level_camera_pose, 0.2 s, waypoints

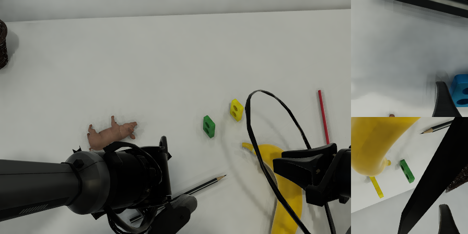R 142 469 216, -72 53 44, -68 -42 -60, 21. L -105 571 230, -29 90 33, -74 0 -67, 39. Camera 587, -3 84 54, 100 4 0
R535617304428553544432458440021 L474643307471590533426500433039

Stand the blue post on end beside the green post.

R535617304427553543433457439022 L474643307471590532426500433040
